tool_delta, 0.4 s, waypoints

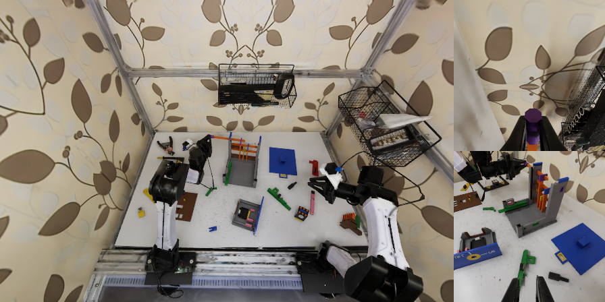R 330 651 368, -70 43 56, 63 1 78, 15. L -101 725 679, 23 -3 97, -2 -100 -3, 15. Camera 889, -1 78 63, 100 1 0

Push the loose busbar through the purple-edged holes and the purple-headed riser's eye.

R500500500500500500499 L476502500504493501485
